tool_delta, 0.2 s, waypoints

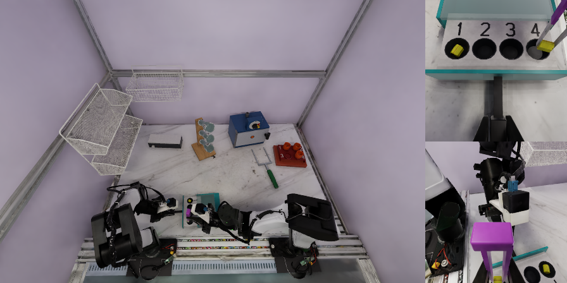R -87 758 217, -95 24 19, 20 0 98, 18. L -187 853 260, 68 73 6, 8 0 -100, 14. Camera 882, 1 78 63, 100 -1 0

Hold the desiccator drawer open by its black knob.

R485500501501495500498 L500499500500499500493
